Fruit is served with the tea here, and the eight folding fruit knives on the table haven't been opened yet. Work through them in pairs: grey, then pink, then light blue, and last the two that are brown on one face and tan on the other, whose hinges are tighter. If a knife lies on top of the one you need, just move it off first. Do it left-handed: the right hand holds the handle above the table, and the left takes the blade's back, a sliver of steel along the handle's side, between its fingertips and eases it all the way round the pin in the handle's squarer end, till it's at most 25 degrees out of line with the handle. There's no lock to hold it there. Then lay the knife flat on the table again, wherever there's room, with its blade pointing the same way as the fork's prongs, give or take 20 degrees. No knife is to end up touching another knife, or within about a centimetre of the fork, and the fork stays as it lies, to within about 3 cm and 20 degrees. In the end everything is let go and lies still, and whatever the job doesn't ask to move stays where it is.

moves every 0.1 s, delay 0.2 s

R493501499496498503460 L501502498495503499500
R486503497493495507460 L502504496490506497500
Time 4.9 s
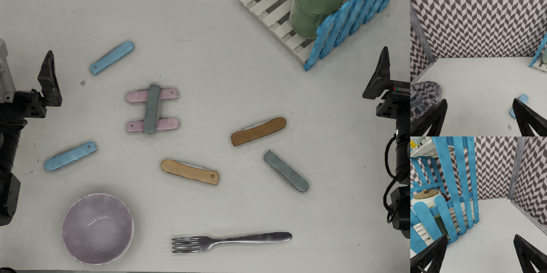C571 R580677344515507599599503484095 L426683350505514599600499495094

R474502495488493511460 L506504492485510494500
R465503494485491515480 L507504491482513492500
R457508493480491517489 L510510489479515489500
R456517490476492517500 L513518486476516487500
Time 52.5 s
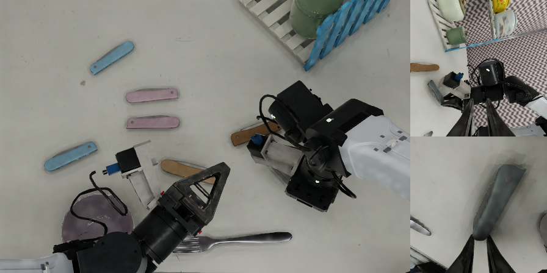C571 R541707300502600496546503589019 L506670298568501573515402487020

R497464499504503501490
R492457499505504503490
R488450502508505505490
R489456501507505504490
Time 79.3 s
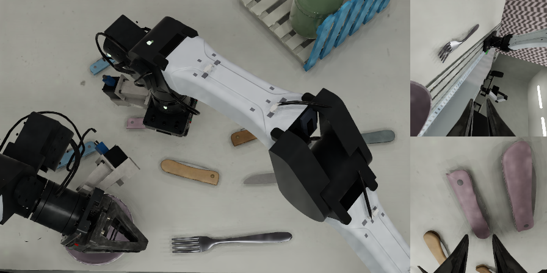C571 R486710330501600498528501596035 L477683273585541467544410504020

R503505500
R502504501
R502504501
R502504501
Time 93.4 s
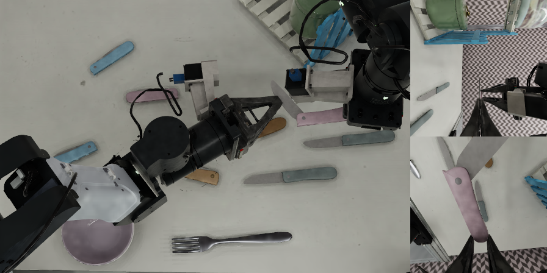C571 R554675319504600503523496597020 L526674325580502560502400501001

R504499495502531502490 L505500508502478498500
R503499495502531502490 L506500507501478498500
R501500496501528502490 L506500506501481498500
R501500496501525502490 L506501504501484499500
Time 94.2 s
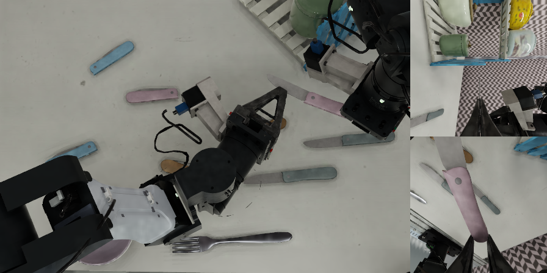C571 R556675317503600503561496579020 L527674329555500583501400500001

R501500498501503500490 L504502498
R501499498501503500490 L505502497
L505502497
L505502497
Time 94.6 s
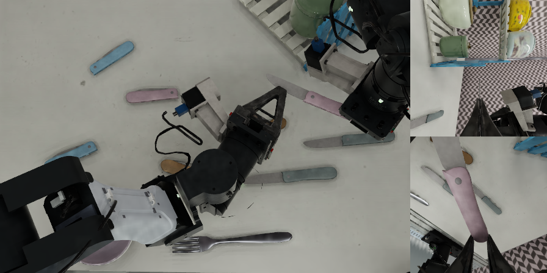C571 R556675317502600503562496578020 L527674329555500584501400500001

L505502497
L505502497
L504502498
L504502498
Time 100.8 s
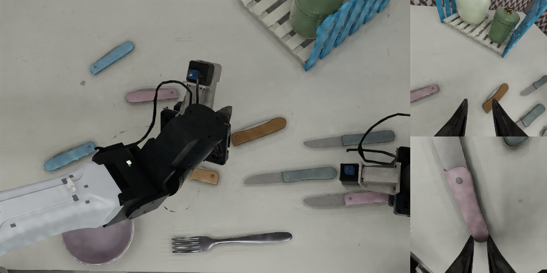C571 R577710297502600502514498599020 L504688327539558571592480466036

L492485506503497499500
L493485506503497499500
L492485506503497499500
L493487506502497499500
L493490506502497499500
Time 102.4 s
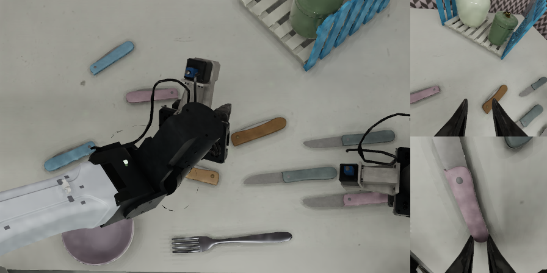C571 R577710297502600501514498599020 L503686328540556572592479466036

L497499502
L498500501
L498500501
L498500501
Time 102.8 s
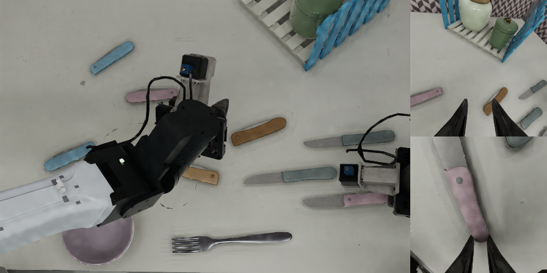C571 R577710297502600502514498599020 L502684329538555574592479468036

L498500501
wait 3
L494503502499503508500
L488506505497507516500
L483508506496510522500
L482511504495514524500
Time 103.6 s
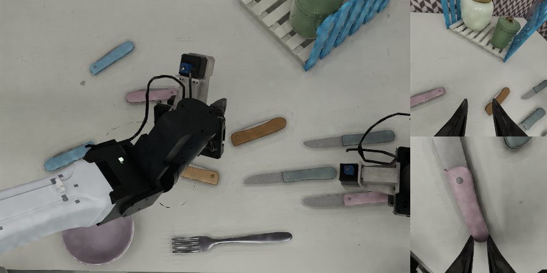C571 R577710297502600502514498599020 L500685330536558574593484468036

L482516500493517526500
L482520498491518527500
L482520498490519526500
L483522498488520526500
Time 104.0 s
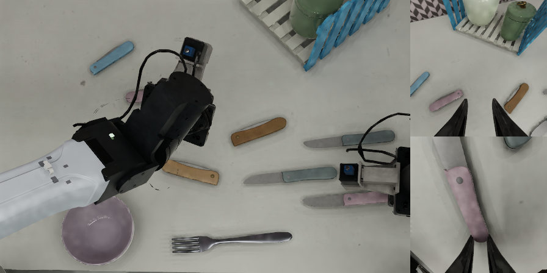C571 R577710297502600502514498599020 L494685334528566569591504459036

L482527497486521526500
L482531496485522526500
L481532494484522525500
L482531494483523524500
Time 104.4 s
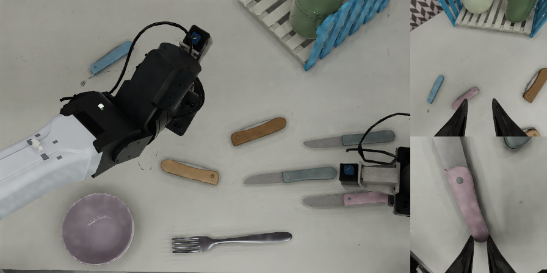C571 R577710297502600502514498599020 L486686338521577560580522444036

L482529495482523522500
L483529495481524521500
L482529493480524519500
L483530491479525518500
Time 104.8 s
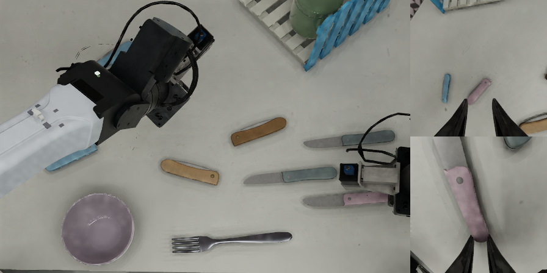C571 R577710297502600502514498599020 L481689340514586549565529430036

L483530490478525516500
L484529490477526515500
L484529489477526513500
L486528488477524511500
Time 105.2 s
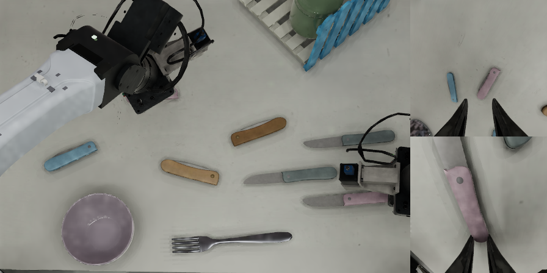C571 R577710297502600502514498599020 L474693343506594533542528414036

L490525485480520508500
L493523484481518506500
L495522484482516504500
L496521486482515503500
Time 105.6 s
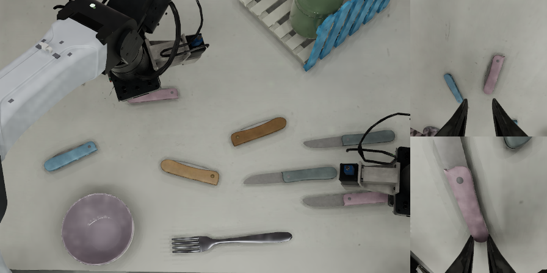C571 R577710297502600502514498599020 L470696344502598522526521406036

L496522487482513502500
L496522486482513502500
L496522485481513502500
L498520484484510501500
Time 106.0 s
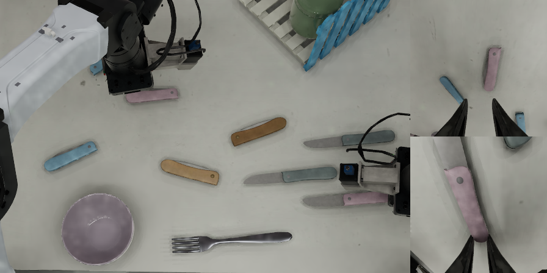C571 R577710297502600502514498599020 L468698345500599512512512401036

L500518483486507500500
L501516482488504500500
L502515484489503499500
L503514486490502499500
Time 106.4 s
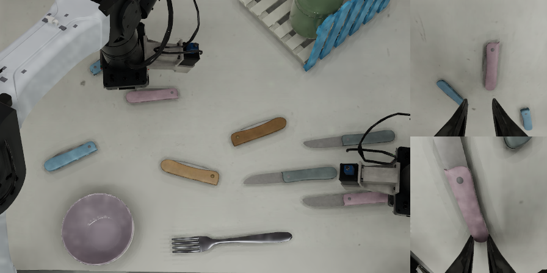C571 R577710297502600502514498599020 L467699345499600508507508401036

L503515486491501499500
L503515487491501499500
L503515487491501499500
L503515487491501499500
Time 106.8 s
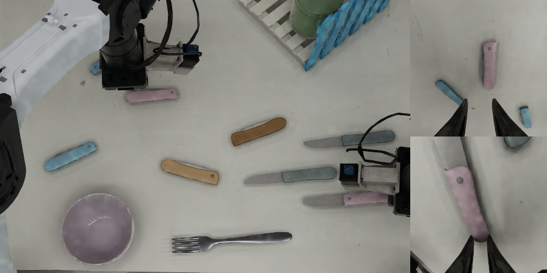C571 R577710297502600502514498599020 L467699345500600507505507400036

L503515487491501499500
L503515487491501499500
L502514488492500499500
L502509491494500499500
L501503494497500499500
L501502496
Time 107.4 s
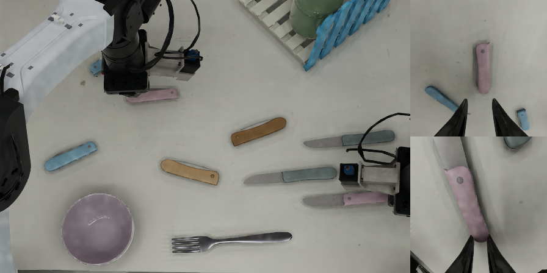C571 R577710297502600502514498599020 L467703343500600501505501400036

L500502497
L500502497
L500502497
L500501497
L500501497
L499502497
L499502497
L499502497
L499501497
L499502497
R500500500500500500517 L498509498499499501500
R500500500500500500517 L496516498499498501500
R500499500500500500515 L496521498
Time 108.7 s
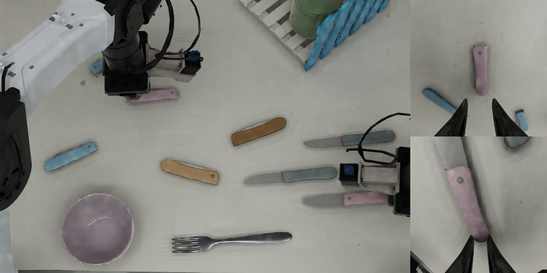C571 R577710297502600502514498599021 L468703342501600500505500400036

R500498500 L497524497
R500492500 L498521498
R500487500 L499517499
R500483499 L500512500
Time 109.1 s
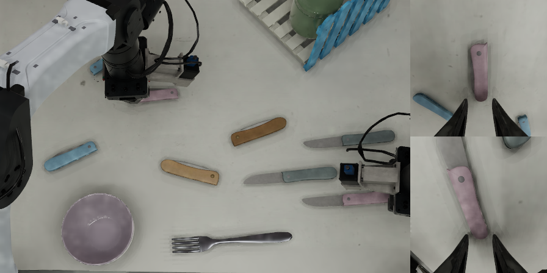C571 R577710297502600502514498599035 L467708342500600499505499400036

R500482497 L499509500
R500484496 L499507499
R500486495 L498506498
R500488495 L498506497
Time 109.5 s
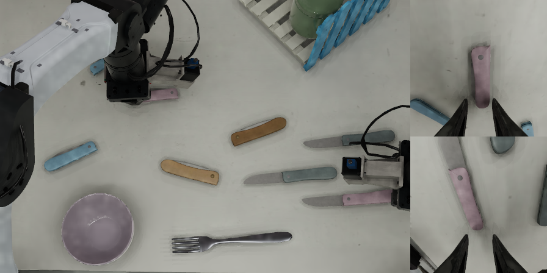C571 R577705298502600502514497599035 L467709342501600500505500400036

R500489495 L498506497
R500488496 L498506497
R500489497 L498506497
R500492497 L498506497
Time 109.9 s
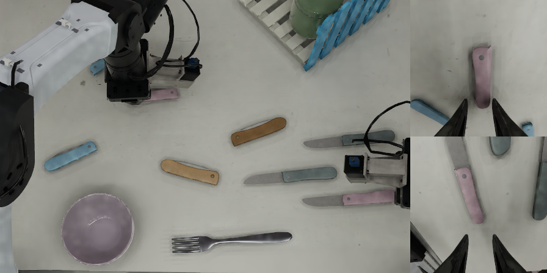C571 R577701298502600501514498599035 L467709342501600500505500400036

R500495497 L498506497
R500497497 L499504498
R500497498 L499502499
R500497499
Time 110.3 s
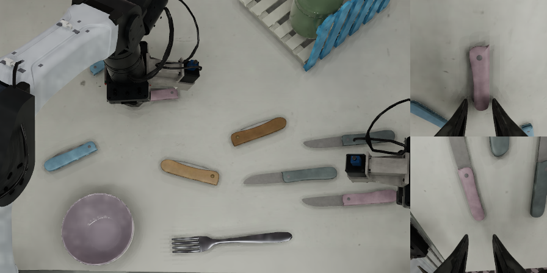C571 R577700297502600501514499599035 L467710342500600499506499400036

R500497500
hold
hold
hold
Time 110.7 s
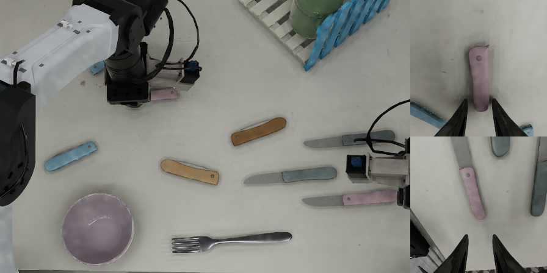C571 R577700297502600501514499599035 L467711342500600499506499400036

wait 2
L500500500500500500464
L500500501500500500464
L500500500500500500479
L500500500500500500479
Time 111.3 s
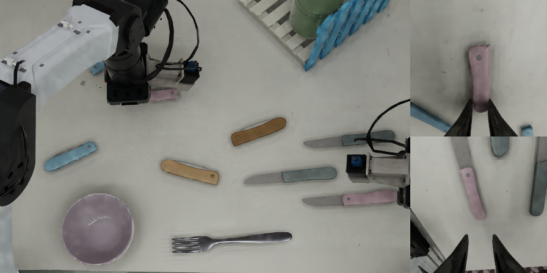C571 R577700297502600501514499599035 L467711341500600499506499400022

L500500500500500500479
hold
L500494500
L500487501
L500472501
L500458501
L505458499502494500490
L509464494502489500490
L515470485501482500490
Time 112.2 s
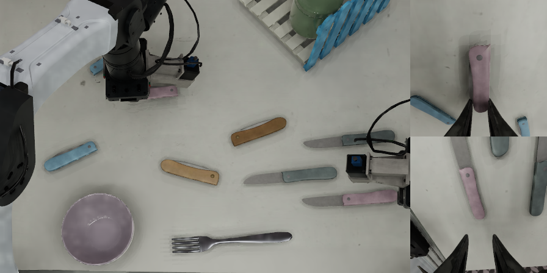C571 R577700297502600501514498599035 L467705342500600498508498400022

L522470482502478499490
L530471480504475499490
L533473479505473498490
L533479478505471498490
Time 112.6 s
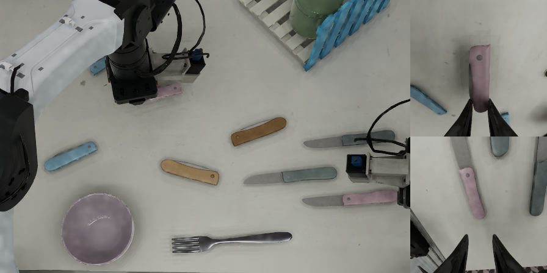C571 R577700297502600501514498599035 L471702336498600496526496404022

L532485477504470498490
L529494477503470499490
L528499480503470498490
L520497488504477498490
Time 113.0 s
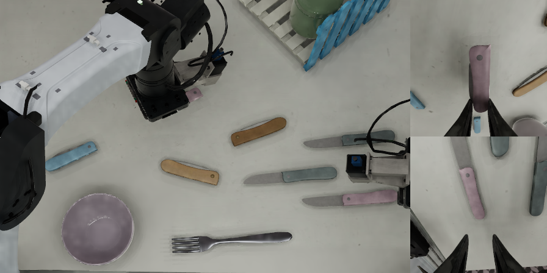C571 R577700297502600501514498599035 L482702328497600497553499415022

L516499493504481497490
L514500496504483497490
L511504497503488497490
L510505498503493497490
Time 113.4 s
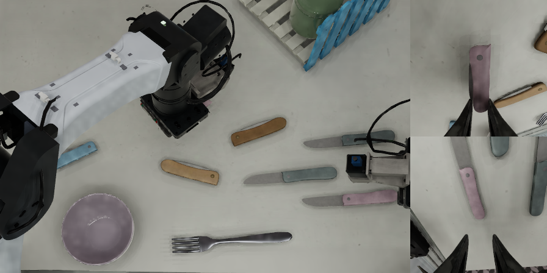C571 R577700297502600501514498599035 L485704325497600497567500426022

L508506500503497497490
L508505501502499498490
L508502501502500498490
L507503501
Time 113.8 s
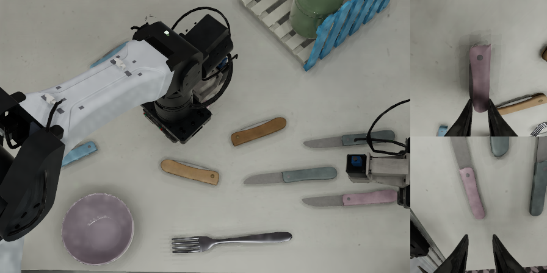C571 R577700297502600501514498599035 L486707324498600498572500431022

L506506500
L505508498
L505507498
L505506498
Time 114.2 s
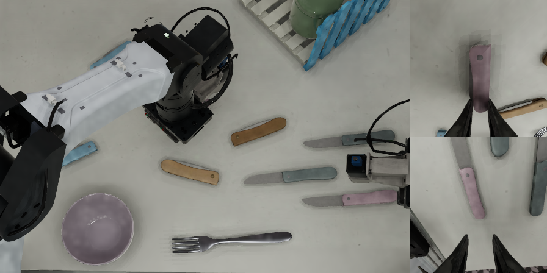C571 R577700297502600501514498599035 L486708325499600499573500431022

L505504498
L505502498
L505501498
L505501498
